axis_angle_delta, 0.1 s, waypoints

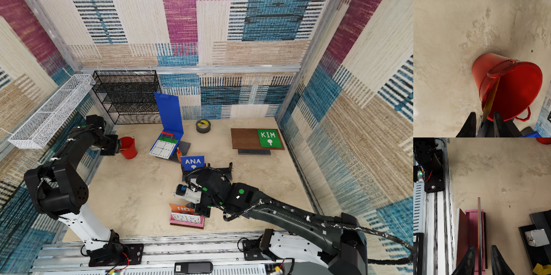R 139 6 162, 13 70 -70, 99 -17 1, 20. L 436 387 121, 37 -3 -93, 93 -3 37, 22. Camera -66 -59 784, 65 -1 -76, -3 -100 -1

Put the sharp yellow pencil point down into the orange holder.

right position: -0.6 -0.9 0.4; rotation: -0.37 0.84 0.40 1.5; gripper: 2.2
left position: -0.1 -0.1 0.3; rotation: -0.59 0.29 -0.75 0.8; gripper: 2.2
